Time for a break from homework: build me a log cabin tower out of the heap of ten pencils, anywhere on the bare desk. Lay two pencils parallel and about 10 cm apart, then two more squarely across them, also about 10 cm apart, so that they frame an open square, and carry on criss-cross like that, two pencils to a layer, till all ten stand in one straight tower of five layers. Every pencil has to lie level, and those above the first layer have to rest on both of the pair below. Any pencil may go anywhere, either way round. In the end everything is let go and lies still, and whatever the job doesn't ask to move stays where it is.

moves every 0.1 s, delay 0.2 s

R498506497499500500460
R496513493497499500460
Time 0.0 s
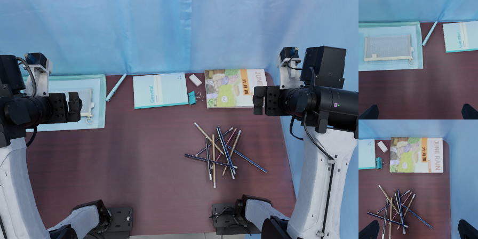C569 R561643319497588548600501505086 L425640314501586550600497504095

R488524480492498500460
R480529469489497500463
R471534455484495499472
R467538444479495498490
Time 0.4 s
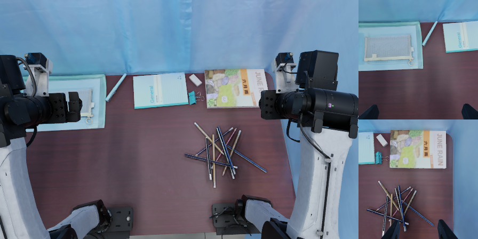C569 R558650316495591542600502508029 L425640314501586550600497504095

R472551446474495497500
R480562452471496496500
R490572464470498495500
R494574474472497495500
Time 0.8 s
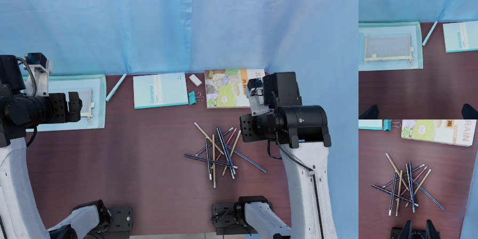C569 R548664301494598521599502517019 L425640314501586550600497504095

R497570485477497495500
R499564492482496495500
R500552497488497496500
R500543500493497497500
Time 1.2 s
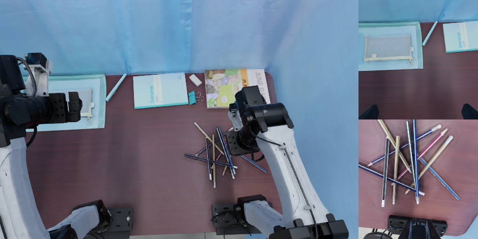C569 R546688294499600492598502520019 L425640314501586550600497504095

R501531500497498498500
R501522499
R501512498
R501506496
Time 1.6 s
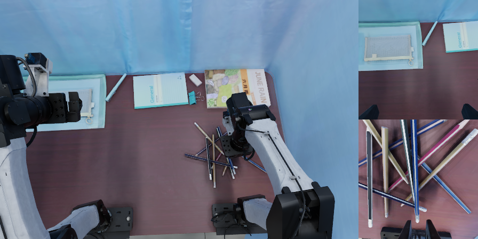C569 R546700295501599487598502521019 L425640314501586550600497504095

R501503494497498499500
R502502492496498499500
R502502490495499499500
R502502490494499499500
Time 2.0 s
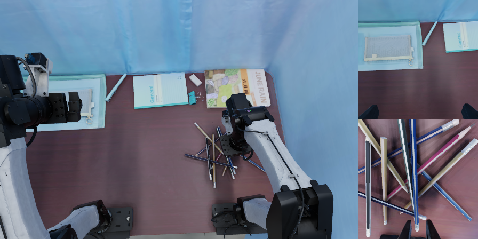C569 R546701296501600490598502521019 L425640314501586550600497504095

R502502489494499499500
R502502489495499499500
R502501490495499499500
R502501490495499499500
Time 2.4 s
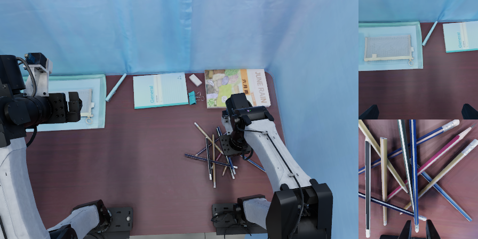C569 R546701296501599490598502521019 L425640314501586550600497504095

R502501490495499499500
R502501490495499499500
R502501490495499499500
R502501490495499499500
R502501490496499499500
R501501492497499499500
R501500495
R500500497
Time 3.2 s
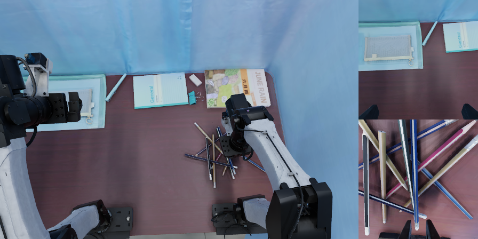C569 R546701295501599486598502522019 L425640314501586550600497504095

R500500498
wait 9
R498507498499499500500
R497513496497499500500
R497514497
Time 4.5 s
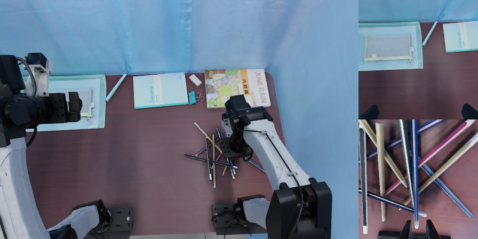C569 R547702293502599485597501522019 L425640314501586550600497504095

R498514502
R498513505
R498513505
R498512505
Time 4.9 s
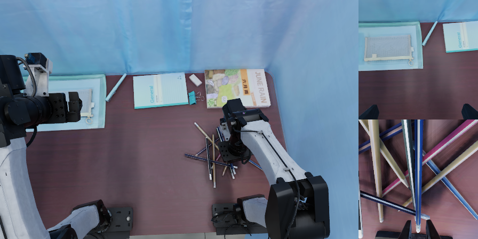C569 R546706291503598481597502524019 L425640314501586550600497504095

R498511505
R498511506
R499511505
R499509506
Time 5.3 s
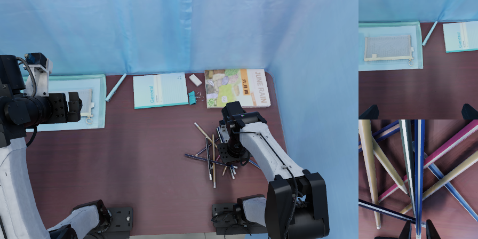C569 R546709290503598481597502524019 L425640314501586550600497504095

R498506506
R498503506
R499502506
R499502505
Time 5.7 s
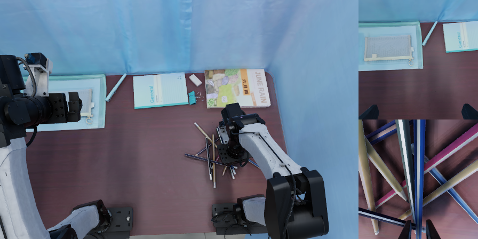C569 R546710291503598482597502524019 L425640314501586550600497504095

R499502504
R499502504
R499502504
R499502504
R499502504
R499502504
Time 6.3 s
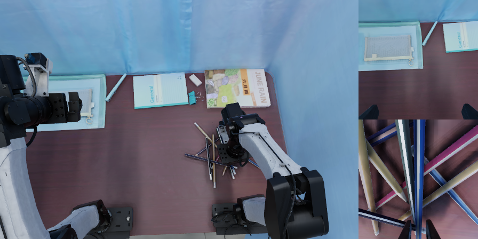C569 R546711291503598482597502524019 L425640314501586550600497504095

R499501503
hold
hold
hold
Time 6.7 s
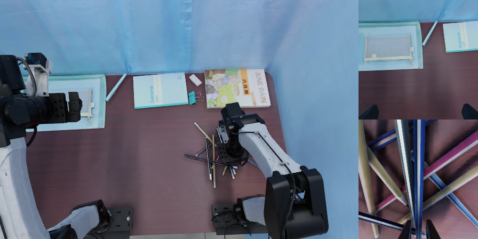C569 R546711291503598483597501524019 L425640314501586550600497504095

R499500501500500500482
R499500501500500500482
R499500501500500500495
hold
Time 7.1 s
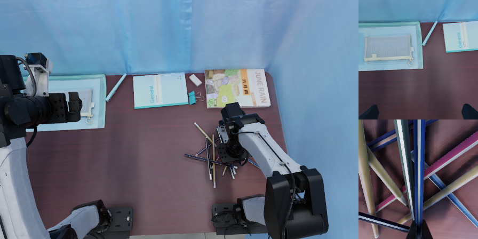C569 R546711292503598483597501524006 L425640314501586550600497504095

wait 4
R500492500
R500484500
R500467500
R500453500501501500496
R487447501502504501496
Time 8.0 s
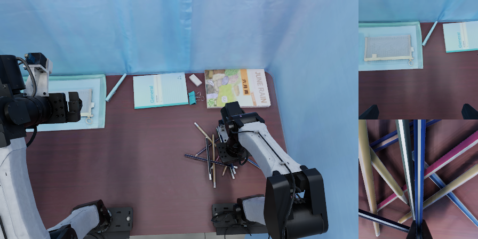C569 R546707293503598483597501524006 L425640314501586550600497504095

R474448499501508501496
R453458500500513500496
R439467502500519500496
R429479506500525500496
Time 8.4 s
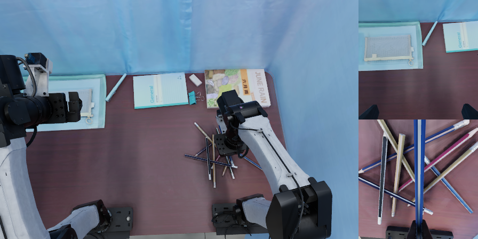C569 R535692296502599488598501521006 L425640314501586550600497504095

R427487509500530501496
R427494512502533500496
R426497515504534500496
R424502518505533500496
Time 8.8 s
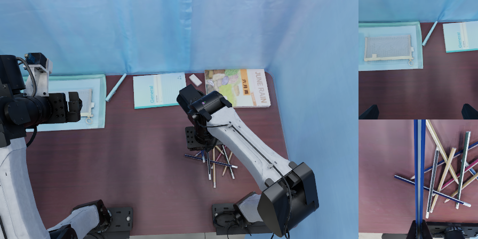C569 R510689298500599488600500502006 L425640314501586550600497504095

R423506520506533501496
R425514521506532501496
R427520521506531500496
R438529520506527500496
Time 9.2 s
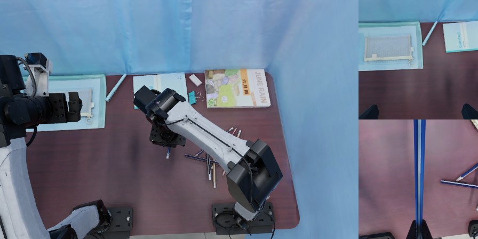C569 R487692302499600491598499479006 L425640314501586550600497504095

R448535519506524500496
R469537515506519500496
R481535514506514500496
R491525513506509501496
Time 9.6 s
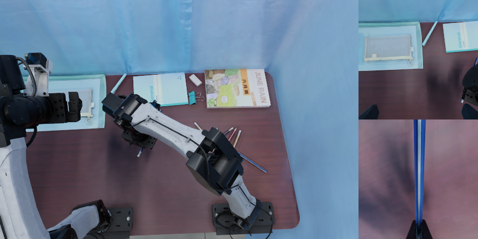C569 R469704304499600493591498458006 L425640314501586550600497504095

R497520510505506500496
R499513508504503500496
R500508507503502500496
R501505506503501499496
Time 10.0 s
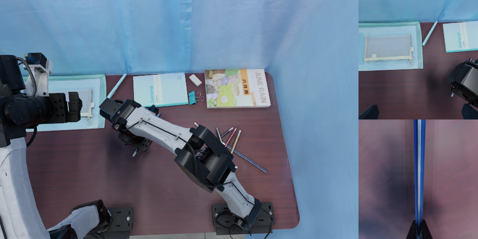C569 R466710306498600496588500452006 L425640314501586550600497504095

R502504504
R503504504
R503504504
R503504503
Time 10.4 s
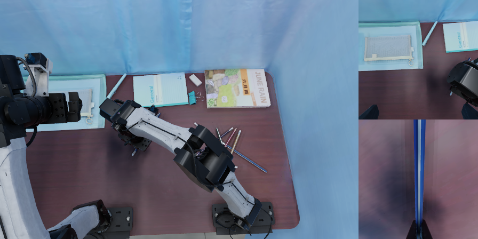C569 R466711306497600497587501451006 L425640314501586550600497504095

R503503504
R503503504
R503503504
R503503504
R503503504
R503503504
R503503503
R502502502
R502502501
R502502500
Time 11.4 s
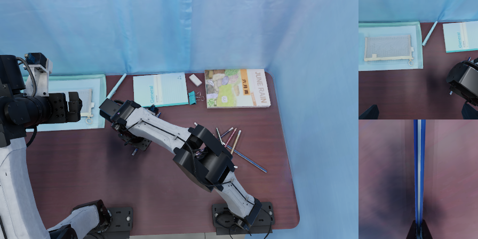C569 R466711307498600498587501451006 L425640314501586550600497504095

R502501500
R502501500
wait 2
R501504500
R501507500
R501509500
R501511500
R500510501
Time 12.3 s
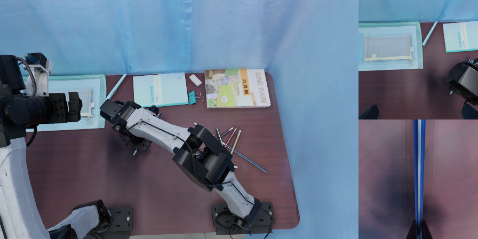C569 R467713307498600498587501451006 L425640314501586550600497504095

R499509501
R499506502
R499503501
hold
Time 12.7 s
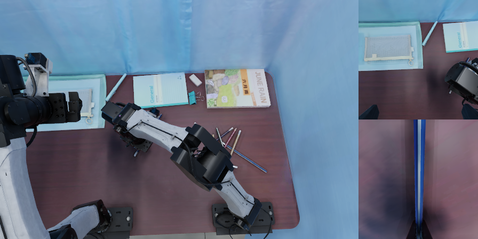C569 R467716307499600498587500451006 L425640314501586550600497504095

hold
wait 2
R501501500500500500514
R501501500500500500514
R501500500500500500511
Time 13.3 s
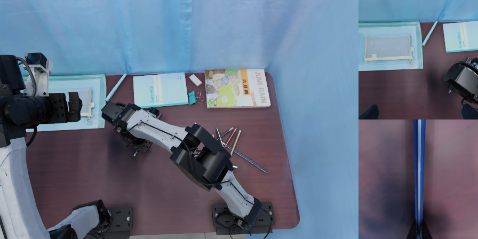C569 R467716307498600498587501451007 L425640314501586550600497504095

hold
hold
hold
R499493501
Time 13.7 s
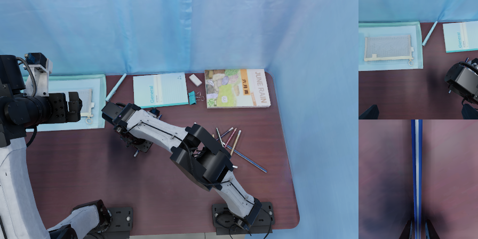C569 R467715307499600498587500451018 L425640314501586550600497504095

R499485501
R499472501
R500459501
R515456499499496502500
R532457494497493503500
R557462488495486504500
R571466486492481505500
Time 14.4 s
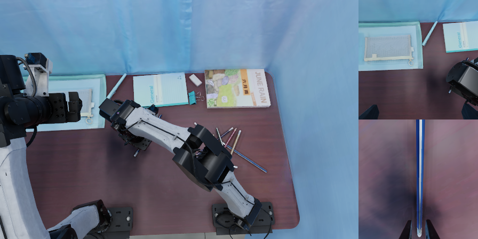C569 R469709307499600498588499453018 L425640314501586550600497504095

R577473484491475506500
R575479483490471507500
R573485481489468507500
R572488481489467507500
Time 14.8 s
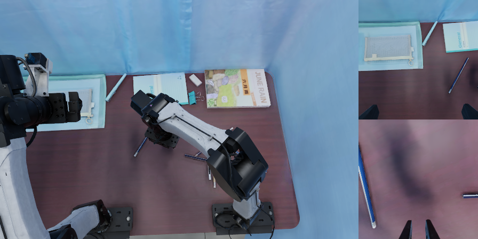C569 R499703304499599488595497469018 L425640314501586550600497504095

R564490482490470507500
R558492482492473506500
R541498484494478506500
R529504487496483505500
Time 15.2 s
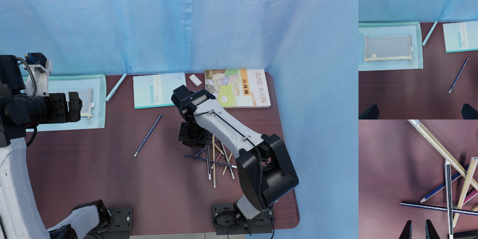C569 R519703301500598479599497489018 L425640314501586550600497504095

R514507492498488504500
R505507497501492504500
R499502502503495504500
R498498503503497503500
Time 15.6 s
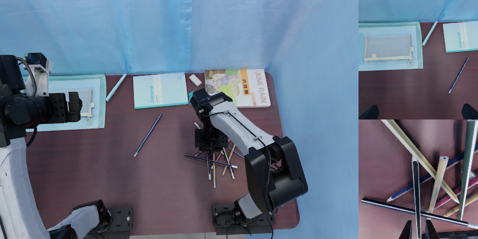C569 R527706297502596473600499501018 L425640314501586550600497504095

R498495503502498503500
R498495502502498502500
R499494501
R499494501
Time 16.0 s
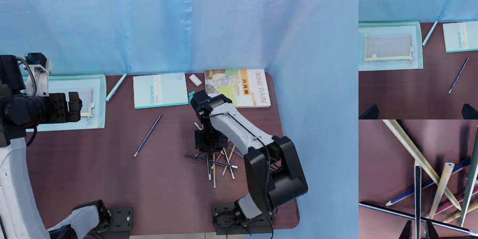C569 R527708298501597475600499503018 L425640314501586550600497504095

R499494500
R499494500
R499494500
R499494500
R499494500
R499494500
R499494500
R498494499
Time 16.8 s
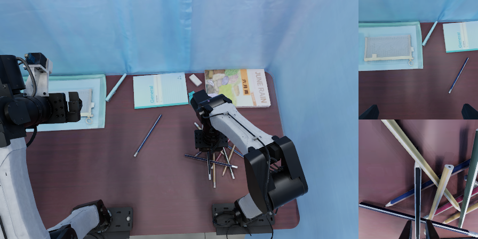C569 R527708298501597475600499503018 L425640314501586550600497504095

R499495499
R499496499
R499498498
R499498498
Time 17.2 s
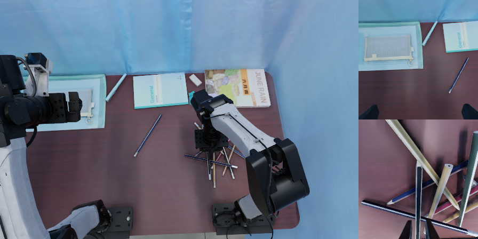C569 R527707299501597477600500504018 L425640314501586550600497504095

R499498498
R499498498
R499498498
R499498499
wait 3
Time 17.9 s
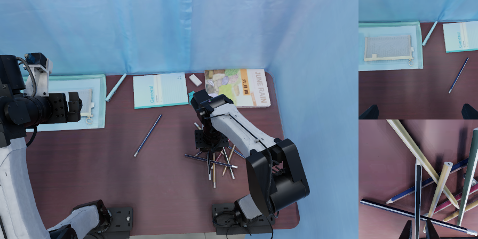C569 R527707298501597476600500504018 L425640314501586550600497504095

hold
R499504500
R499507499
R499510499
R499513498
R499514498501501501500
R499515498
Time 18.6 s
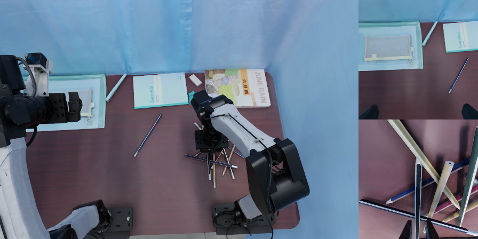C569 R527707298501597476600500504018 L425640314501586550600497504095

R498515498
R498512500
R498509501
R499507501
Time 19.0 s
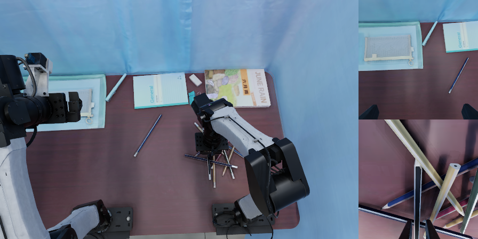C569 R527710297500597476600501504018 L425640314501586550600497504095

R499507499
R500507499
R500506498
R500506498
